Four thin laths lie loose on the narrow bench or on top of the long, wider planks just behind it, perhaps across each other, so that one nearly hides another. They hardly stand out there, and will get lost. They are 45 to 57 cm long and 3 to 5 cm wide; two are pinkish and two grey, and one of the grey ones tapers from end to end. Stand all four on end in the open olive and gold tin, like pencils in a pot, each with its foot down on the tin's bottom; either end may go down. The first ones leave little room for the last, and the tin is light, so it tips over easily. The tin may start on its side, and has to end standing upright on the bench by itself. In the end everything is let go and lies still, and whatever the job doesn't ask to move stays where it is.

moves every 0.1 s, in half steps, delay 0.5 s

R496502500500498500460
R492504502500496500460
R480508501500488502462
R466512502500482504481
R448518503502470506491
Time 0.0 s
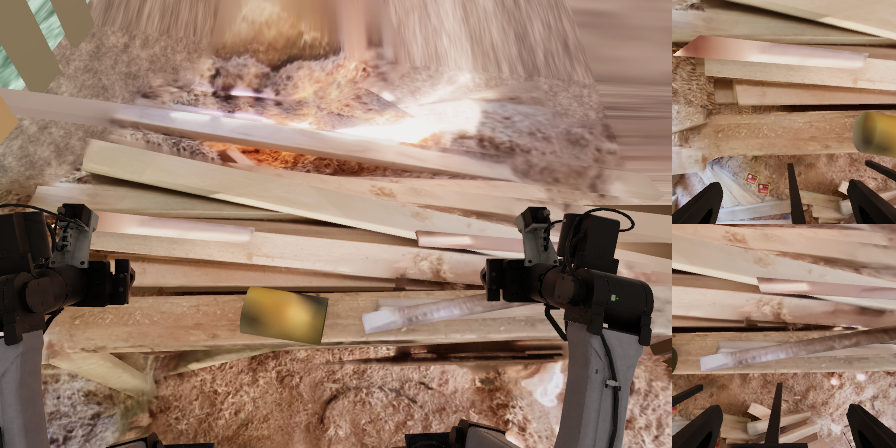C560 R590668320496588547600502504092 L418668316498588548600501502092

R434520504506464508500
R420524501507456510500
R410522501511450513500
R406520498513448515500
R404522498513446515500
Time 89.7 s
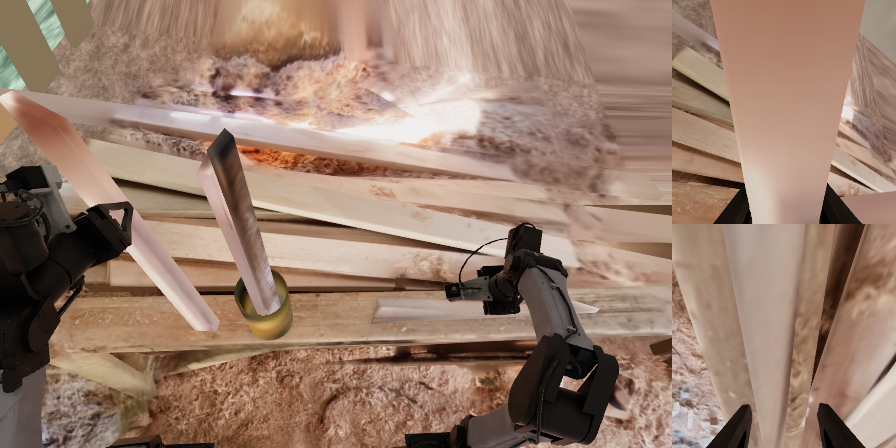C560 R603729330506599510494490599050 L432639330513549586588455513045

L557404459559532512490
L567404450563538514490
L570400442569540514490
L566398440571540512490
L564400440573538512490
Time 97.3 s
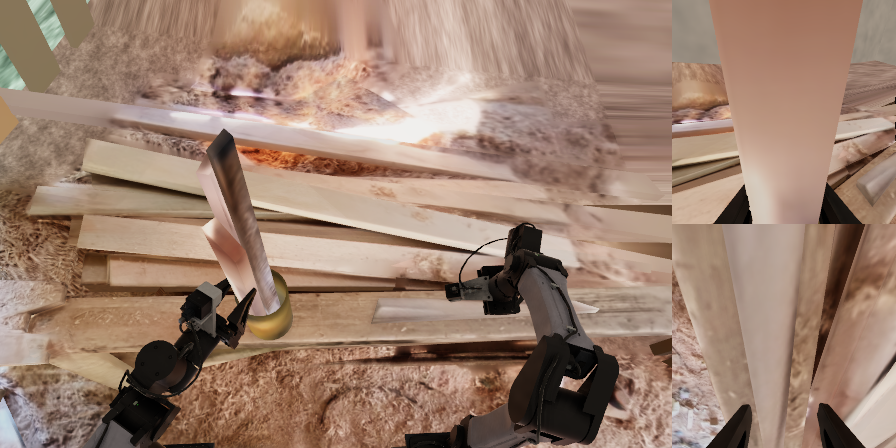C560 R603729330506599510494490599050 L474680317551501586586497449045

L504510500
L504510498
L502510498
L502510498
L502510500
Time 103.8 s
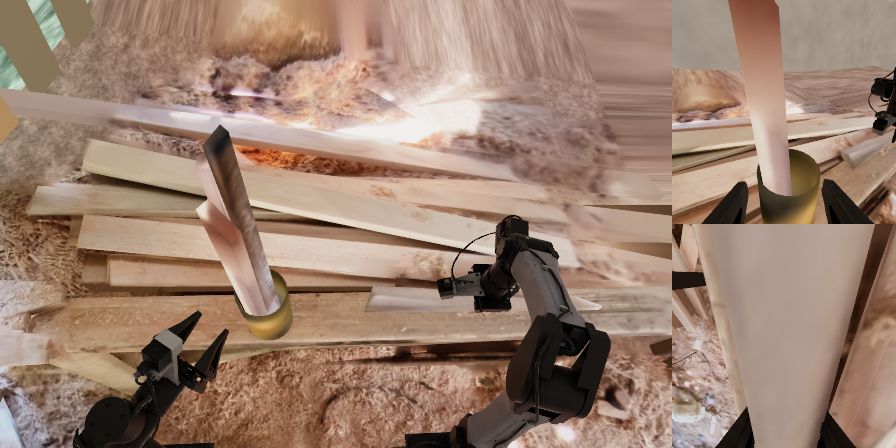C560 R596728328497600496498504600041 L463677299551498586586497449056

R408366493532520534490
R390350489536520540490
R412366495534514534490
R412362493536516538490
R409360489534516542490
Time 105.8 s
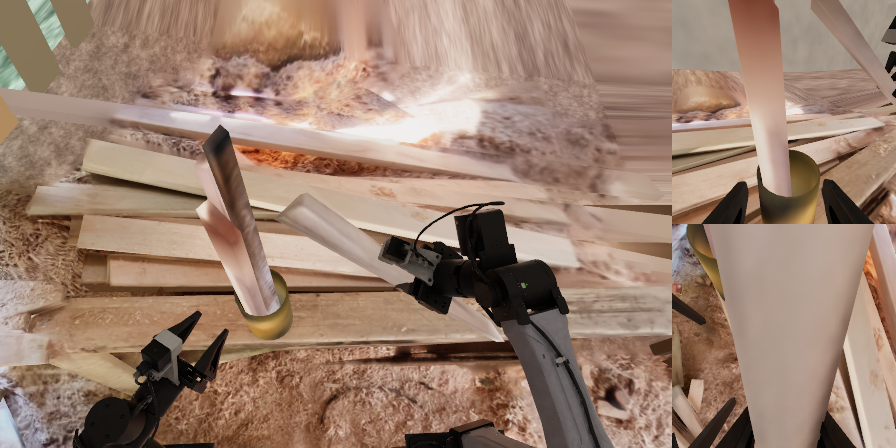C560 R542673320449580532535486593041 L463677299551498586586497449056

R452356491542496541490
R460360492542496537490
R448338491545496545490
R456348491544496543490
R464354492544496539490
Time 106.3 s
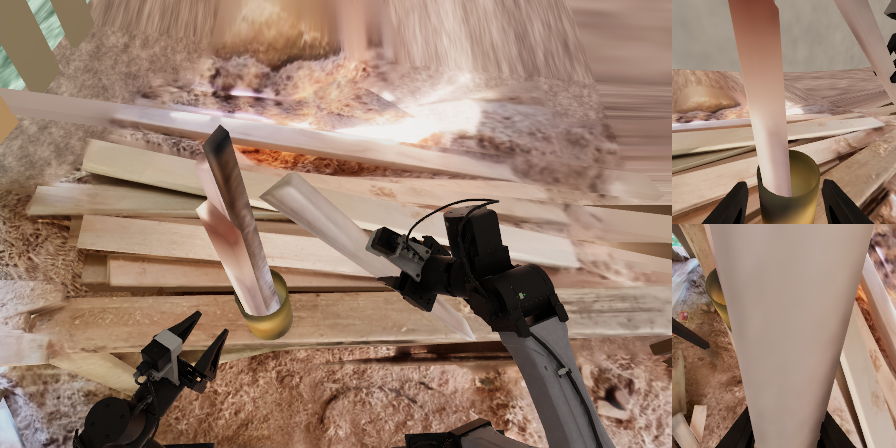C560 R534665320441572536539487591041 L463677299551498586586497449056

R452336493543498547490
R459344490542496543490
R464352492544496539490
R452338493543498547490
R460352494540498542490
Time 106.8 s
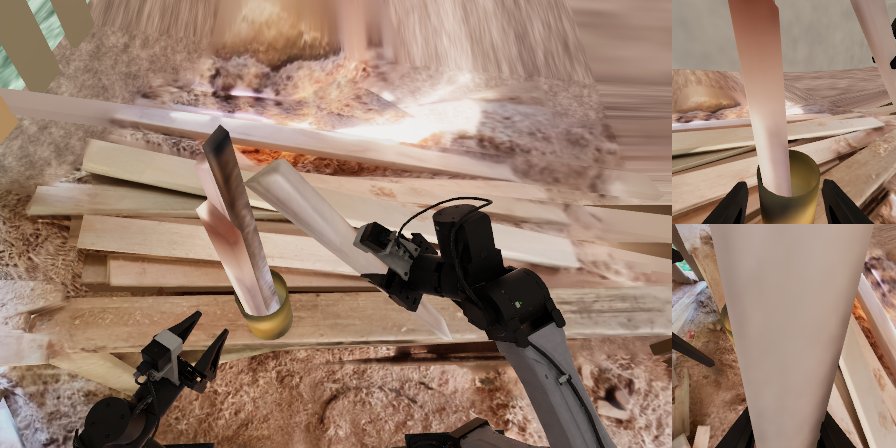C560 R526657319434565537540488591041 L463677299551498586586497449056

R468358494540498538490
R456336495541500547490
R462346496540500542490
R470354494540498540490
R460334492539500548490
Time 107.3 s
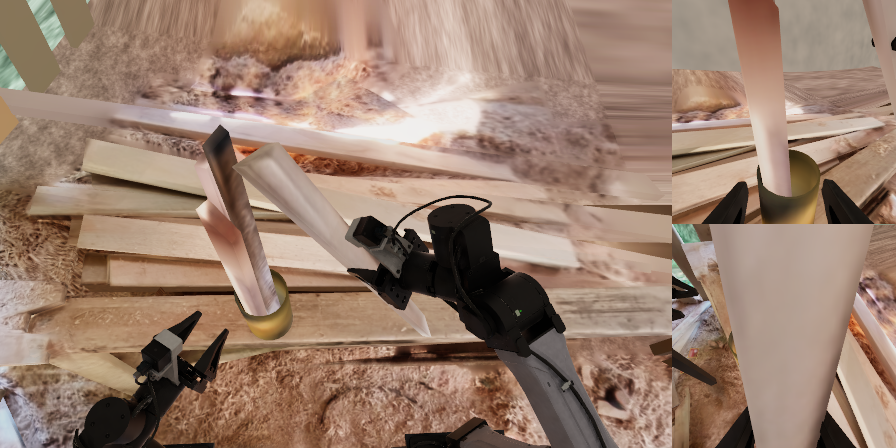C560 R519650317428557539541489591041 L463677299551498586586497449056

R469342490539502546490
R475348490540500542490
R465330486539500552490
R473338488537502548490
R479344487537500546490
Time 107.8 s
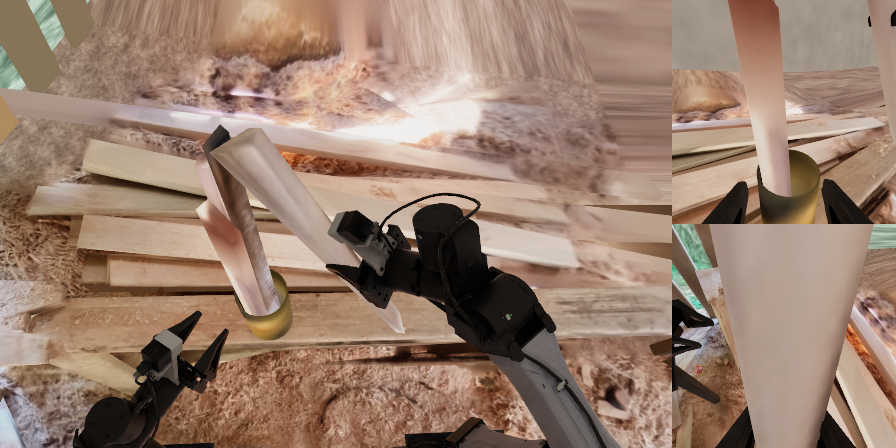C560 R512644317423550540541491591041 L463677299551498586586497449056

R467324482539502554490
R477330483537502550490
R483336483537500548490
R507350488536502542490
R483336487535502550490
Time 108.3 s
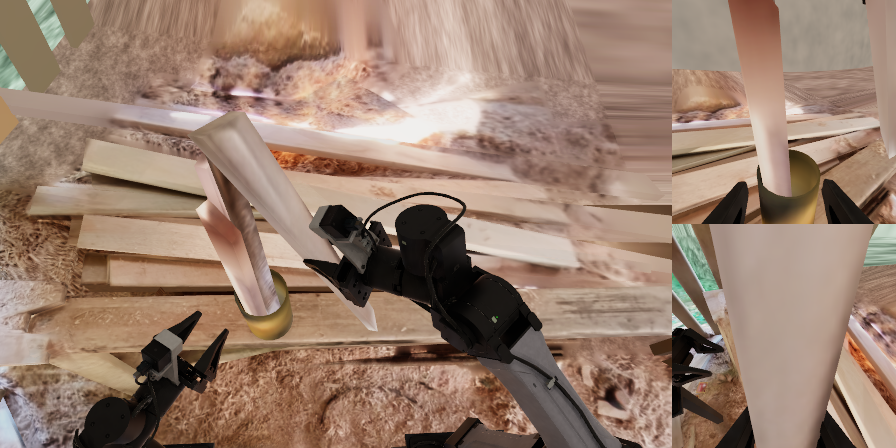C560 R503638315419542540541493591041 L463677299551498586586497449056

R485338485535502548490
R489344483535500546490
R511354485534502542490
R521356485534502540490
R521356483534502540490
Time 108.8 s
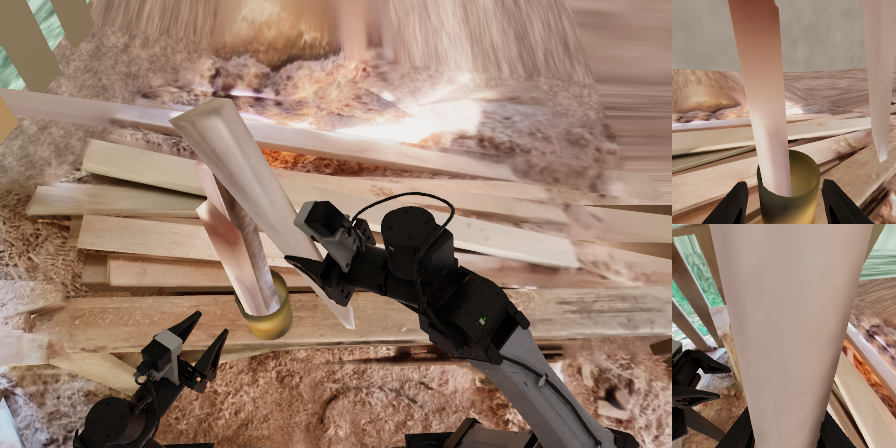C560 R497633315416536541542495591041 L463677299551498586586497449056

R521358483534502540490
R487342481533500548490
R469356482529500546490
R457376485524498541490
R452418503516500533490
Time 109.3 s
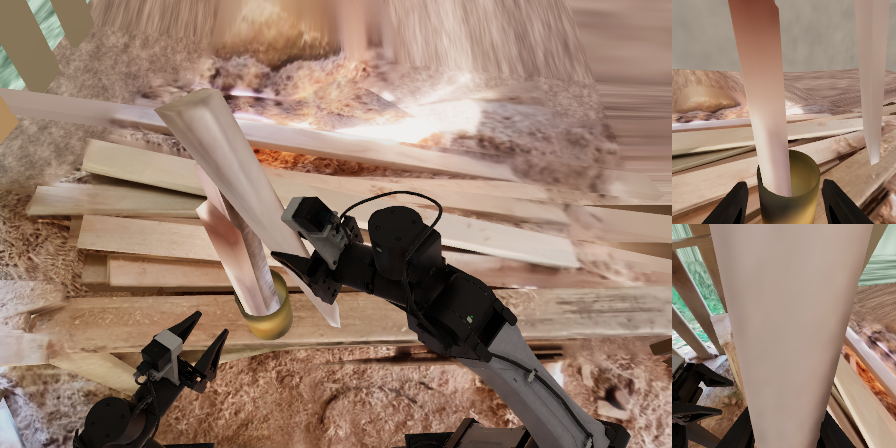C560 R493631315415532541542496591041 L463677299551498586586497449056

R455456519509504523490
R459474524507504516490
R467470520507502514490
R475460515511502517490
R477454511511502519490
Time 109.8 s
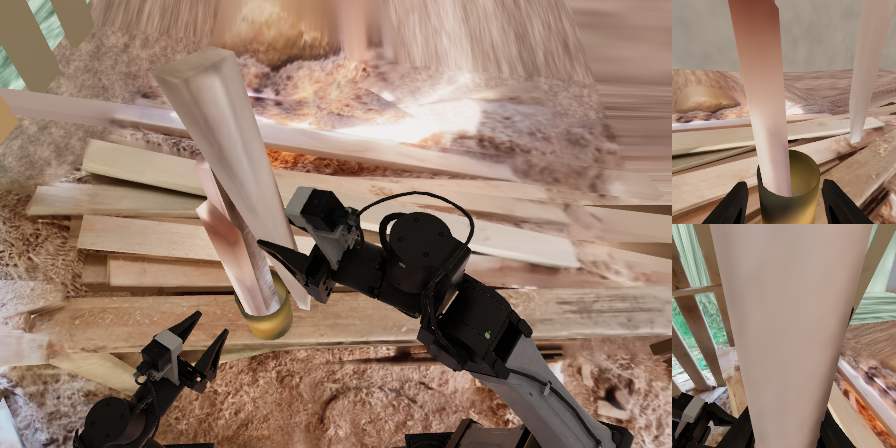C560 R490612310410511542541493591041 L463677299551498586586497449056

R479458509511502517490
R477462511511500517490
R477466513511500515490
R481468511509500513490
R486468507509500513490
